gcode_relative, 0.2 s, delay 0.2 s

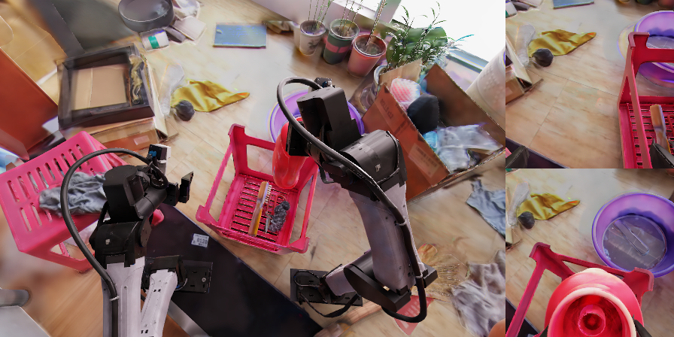R 306 -83 516, 69 12 -71, 9 -99 -9, 53. L 244 231 383, 82 -17 -54, -20 -98 1, 91. Camera -25 16 1001, 43 1 -90, 7 -100 2

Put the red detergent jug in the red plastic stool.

T1 G91 G1 X-0.7 Y16.7 Z-22.7 A-0.4 B0.7 C-2.6 S11.0
T2 G91 G1 X0.0 Y0.0 Z0.0 A0.0 B0.0 C0.0 S91.8
